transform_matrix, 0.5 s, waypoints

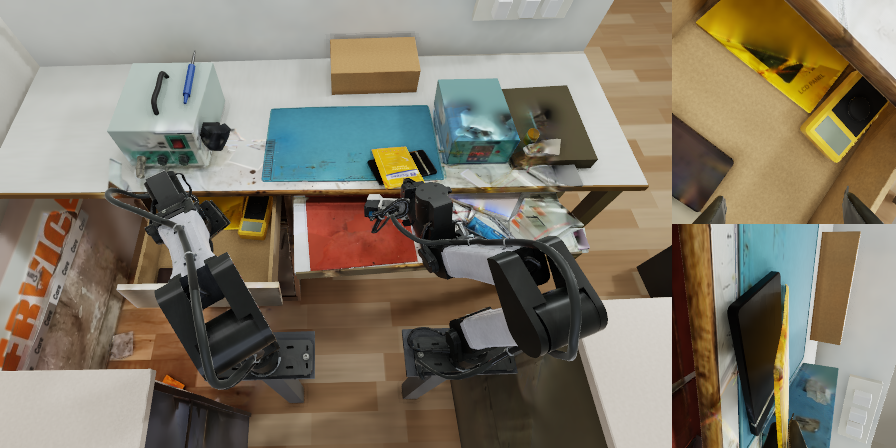R 357 -117 116, 93 12 -36, 35 6 93, 4. L 268 337 88, 46 10 -88, 59 -77 22, 62. Camera -162 43 871, 48 1 -87, -2 -100 -2
right matrix: -0.135 0.351 0.926 0.357 0.991 0.060 0.121 -0.117 -0.013 0.934 -0.356 0.116; gripper: 0.004
left matrix: 0.660 0.595 0.458 0.268 0.625 -0.774 0.104 0.337 0.416 0.218 -0.883 0.088; gripper: 0.062

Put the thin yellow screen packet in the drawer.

right matrix: -0.126 0.320 0.939 0.354 0.992 0.045 0.118 -0.117 -0.004 0.946 -0.323 0.162; gripper: 0.000
left matrix: 0.391 0.889 0.239 0.257 0.889 -0.432 0.151 0.387 0.238 0.154 -0.959 0.119; gripper: 0.047
